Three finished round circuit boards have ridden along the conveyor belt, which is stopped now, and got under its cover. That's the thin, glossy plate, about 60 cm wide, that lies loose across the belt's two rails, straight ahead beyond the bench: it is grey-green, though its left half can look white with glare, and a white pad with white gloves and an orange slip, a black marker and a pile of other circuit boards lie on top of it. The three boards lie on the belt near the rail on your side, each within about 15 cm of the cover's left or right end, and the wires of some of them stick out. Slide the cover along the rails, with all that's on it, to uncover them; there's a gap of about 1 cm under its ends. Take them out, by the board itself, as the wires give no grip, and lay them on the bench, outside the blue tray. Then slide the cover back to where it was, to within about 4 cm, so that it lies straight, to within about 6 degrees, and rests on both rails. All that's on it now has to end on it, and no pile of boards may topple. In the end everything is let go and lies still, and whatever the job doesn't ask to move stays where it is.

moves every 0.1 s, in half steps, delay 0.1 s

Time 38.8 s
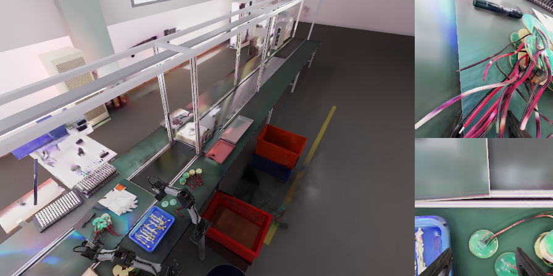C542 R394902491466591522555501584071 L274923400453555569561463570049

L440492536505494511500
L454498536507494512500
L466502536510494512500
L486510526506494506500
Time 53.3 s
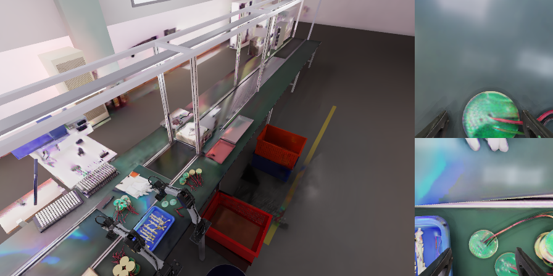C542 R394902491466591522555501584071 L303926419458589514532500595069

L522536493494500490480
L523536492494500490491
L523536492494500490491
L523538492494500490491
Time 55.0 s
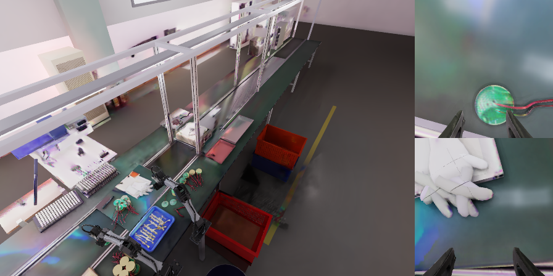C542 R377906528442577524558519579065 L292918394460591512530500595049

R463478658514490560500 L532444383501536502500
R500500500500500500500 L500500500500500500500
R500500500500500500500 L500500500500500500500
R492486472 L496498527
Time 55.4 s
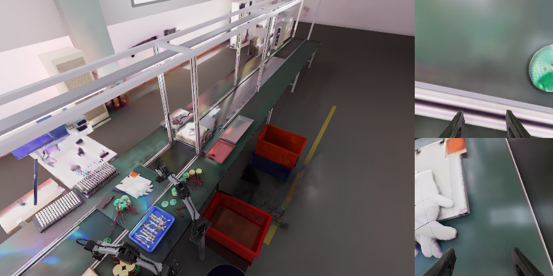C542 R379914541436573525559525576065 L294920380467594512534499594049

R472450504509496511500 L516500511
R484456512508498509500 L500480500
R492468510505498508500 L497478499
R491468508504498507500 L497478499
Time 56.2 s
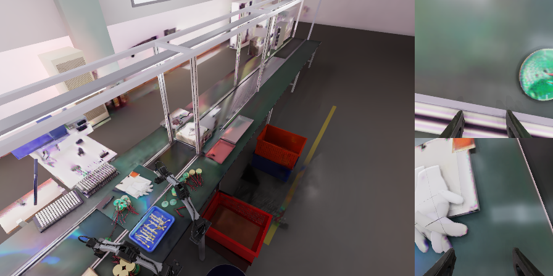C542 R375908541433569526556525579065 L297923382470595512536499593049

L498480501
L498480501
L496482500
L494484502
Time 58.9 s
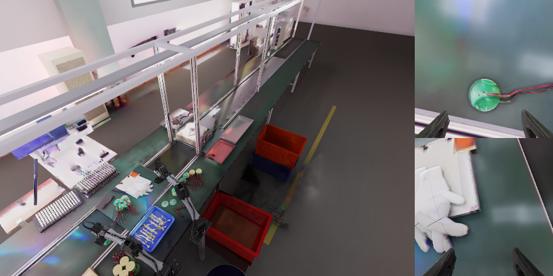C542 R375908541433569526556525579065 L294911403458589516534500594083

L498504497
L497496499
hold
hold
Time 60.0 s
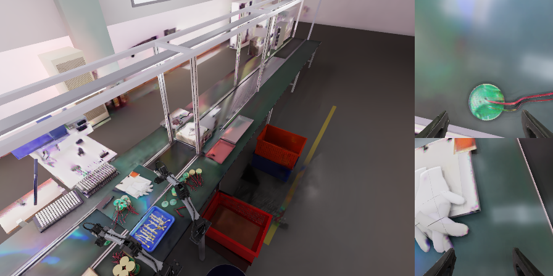C542 R375908541433569526556525579065 L292915403456588516533500594083

L501564502
L506554501
L504546502
L504544502
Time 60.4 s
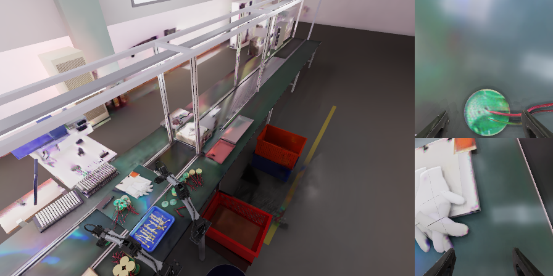C542 R375908541433569526556525579065 L292921403456589515533500594083

L504544502
L512546497496500493500
L520548494495500489500
L526550493494500487500
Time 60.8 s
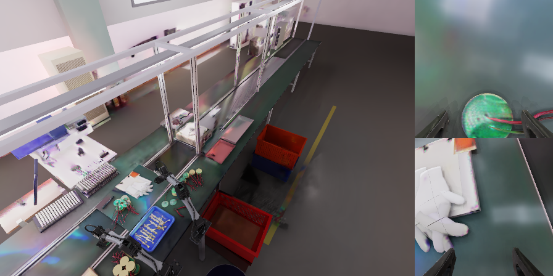C542 R375908541433569526556525579065 L291924403456589515533500594083

L530552491493500485500
L526546493494502487500
L520536494495502489500
L521536496495502489500
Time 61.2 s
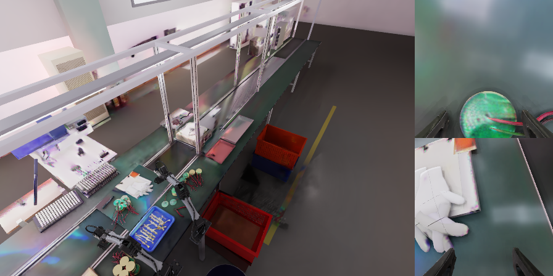C542 R375908541433569526556525579065 L292926403458589514533500595083

L521536496495502489500
L520536494495502489500
L520536494495502489500
L520536494495502489500
L520534494495500489500
L520534494495500489466
L520534494495500489466
L520534494495502489480
L521534496495502489491
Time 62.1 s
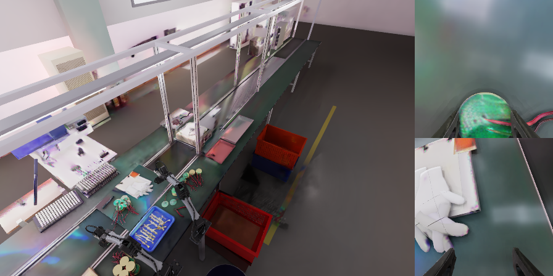C542 R375908541433569526556525579065 L292926403457589514533500595059

L521534496495502489491
L520534494495500489491
L521534496495500489490
L521534496495500489490
L520534494495502489490
L520534494495502489490
L499488503501500502490
L476440511505500516490
L470410512507500519490
L465380515509500522490
L471376511507500519490
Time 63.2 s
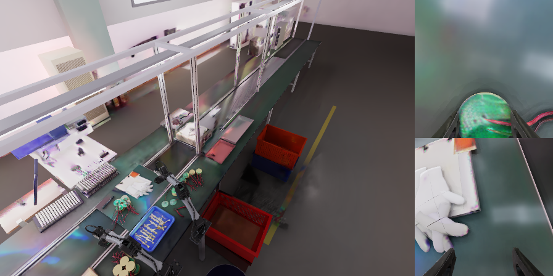C542 R375908541433569526556525579065 L291923404455588515533500595059

L487388506505500511490
L505414497499500503490
L515432493498500497490
L518456491496502493490
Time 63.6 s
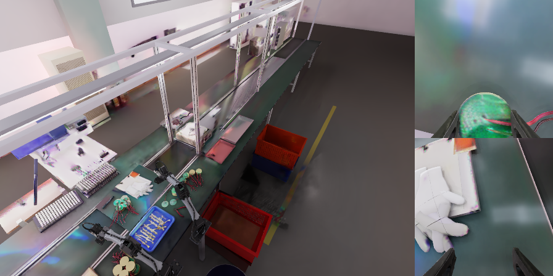C542 R375908541433569526556525579065 L290913404454587516533500595059

L519470493495502492490
L513484494496500493490
L510490496
L503486498
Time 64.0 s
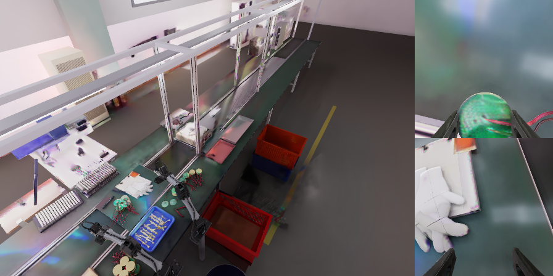C542 R375908541433569526556525579065 L292912403459590514533500595059

L498476501
L492468503503500508490
L490466504503500508490
L490468504503502508490
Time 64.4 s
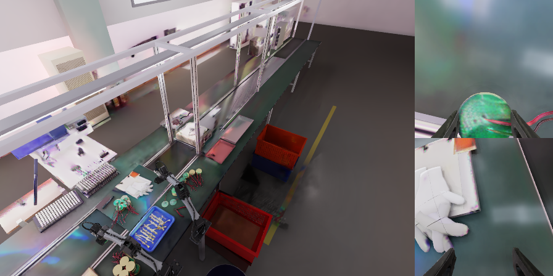C542 R375908541433569526556525579065 L293913403461591513533501595059

L490470504503500508490
L497482502
L498486501
L498488501
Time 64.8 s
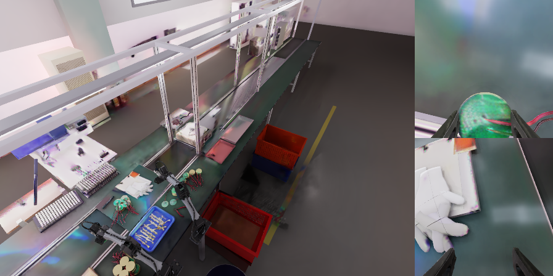C542 R375908541433569526556525579065 L292911403459590513532501595059

L498488501
L498488501
L500488500
L501486502
L498486501
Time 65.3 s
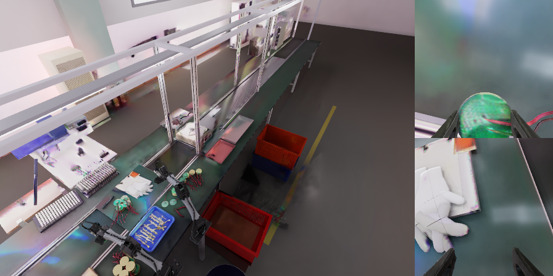C542 R375908541433569526556525579065 L292911403459590513532501595059

L498488501
L498492501
L498492501
L498496501
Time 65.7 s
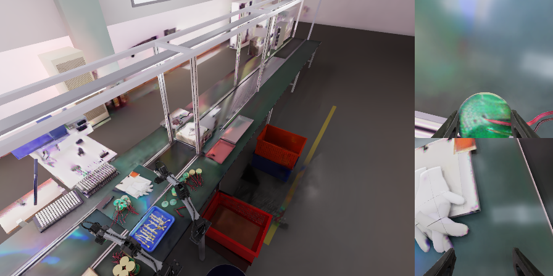C542 R375908541433569526556525579065 L292909403458590514532501595059

hold
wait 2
L499500472499506498490
L498498444499510498490
R498500520503500508500 L504498410500518496490
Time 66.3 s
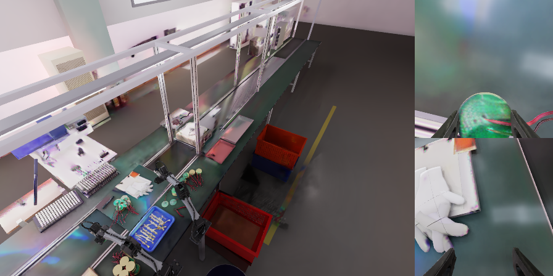C542 R375908541433569526556525579065 L292910401458590513534502594059

R494498539504498514500 L505494385501520497490
R495496570509496525495 L512492381503526501490
R496502595511492533495 L520496390504530502490
R504524599511490536495 L534502405505534504490
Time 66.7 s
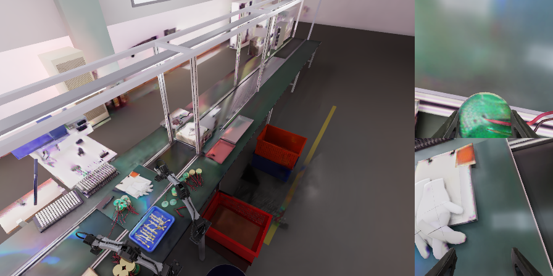C542 R374902550426560530553525581061 L295908378462591515539502592059

R511540592508486535500 L542506414506534506490
R511552566505484530500 L545520429508532505490
R508552547504482526500 L541528441507530507490
R501562516499486517500 L527546468507524507490
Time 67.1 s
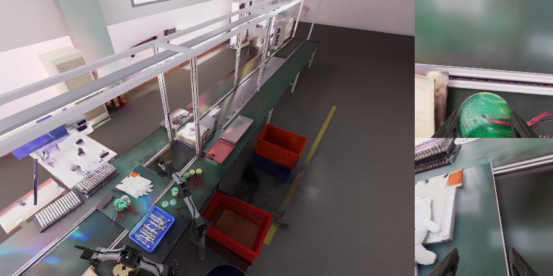C542 R379906565417547531547528583058 L302909362463591520549501587059

R496572500495488508500 L518562491508520505490
R493574488492490503500 L505558508508514505490
R491582486490492499500 L500550514507510503490
R494580487489494498500 L499544513506508501490
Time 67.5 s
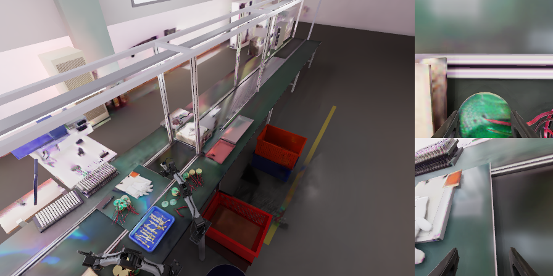C542 R380911567415544529544530584058 L304915360461590522554502584059

R495574489490494499500 L502546511506506498490
R495566489490494499500 L509550511506506494490
R495560489493496500500 L514556510506506491490
R495556489493496500500 L514554510505504490514
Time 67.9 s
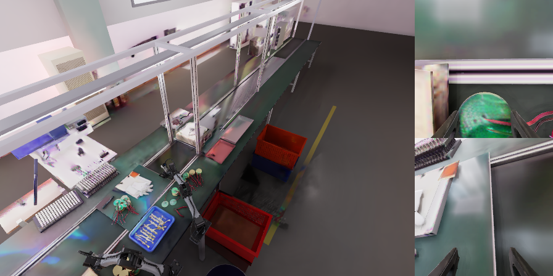C542 R380917566415546527544532584058 L303916360458588523554504584059

R497560488492496498500 L515554509505504490500
R498566485489496498500 L517554508505504490511
R498572485489496498500 L519552507504504488500
R498570485489496498500 L520552509504504488500
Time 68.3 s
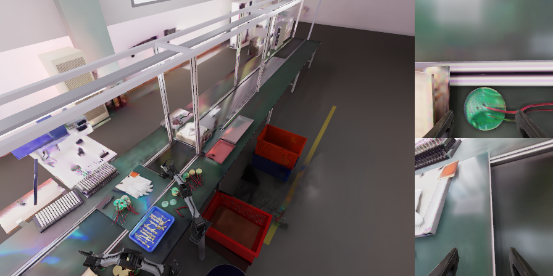C542 R380918566415546527544532584058 L302916360457588523554504584071

R498564485489496498500 L517550508504504488500
R499558487490496499500 L517550508504504488500
R497554488492496498500 L520550509506504487500
R497554488492496498500 L519546507504504488500
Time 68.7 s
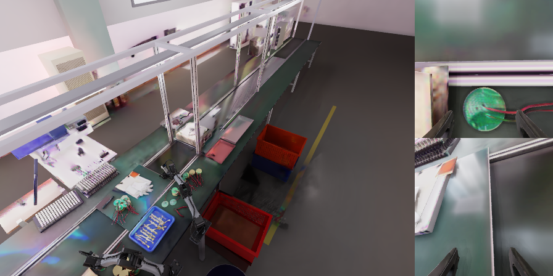C542 R380919566416546527544532584058 L303917361458588524555503584071

R497552488492496498500 L515536505504504491500
R497546488492496498500 L507518503
R497522492
R500518493494498499500
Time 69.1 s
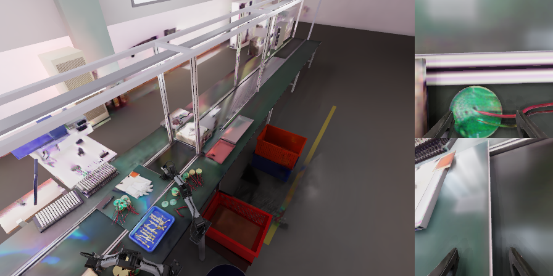C542 R379923565415546525543533584058 L305922362463589526556499583071

R502518492493500497500 L499496498
R502518492493500497500 L499496498
R502518492493500497500 L498498497
R502518492493500497500
R502518492493500497500
R502516492493500497500
R503516493493500497500
R503516493493500497500
R503516493493500497500
